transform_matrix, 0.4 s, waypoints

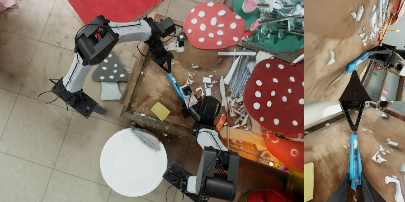R 292 -78 15, 31 69 -65, 91 -42 -1, 30. L 346 45 35, -23 -73 -64, -19 -62 77, 0. Camera 72 -66 1010, 12 9 -99, 60 -80 0
right matrix: 0.274 0.910 0.312 0.292 0.591 -0.415 0.692 -0.078 0.759 -0.005 -0.651 0.015; gripper: 0.030
left matrix: 0.954 -0.187 -0.233 0.346 -0.299 -0.616 -0.729 0.045 -0.007 0.766 -0.643 0.035; gripper: 0.000

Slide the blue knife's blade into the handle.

right matrix: 0.299 0.906 0.301 0.288 0.603 -0.424 0.676 -0.082 0.739 -0.020 -0.673 0.007; gripper: 0.019
left matrix: 0.953 -0.181 -0.241 0.338 -0.301 -0.617 -0.727 0.036 -0.017 0.766 -0.643 0.022
